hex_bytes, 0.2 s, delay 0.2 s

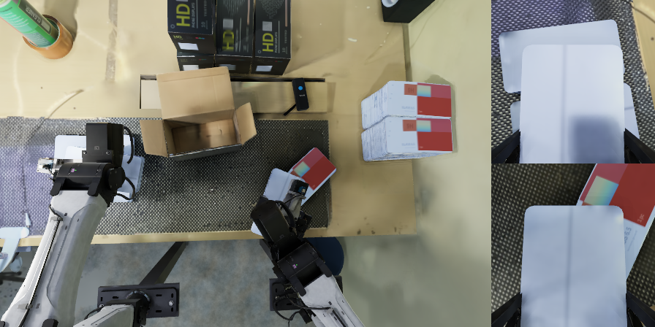R 154 700 -47, 13 89 43, 93 4 -37, 92. L -296 679 44, -46 88 12, 15 -6 99, 92. Camera 769, 9 99 9, 100 -9 0

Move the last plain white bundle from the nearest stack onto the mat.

74D7168147F080985F74C8338E58E282B7F481F75A
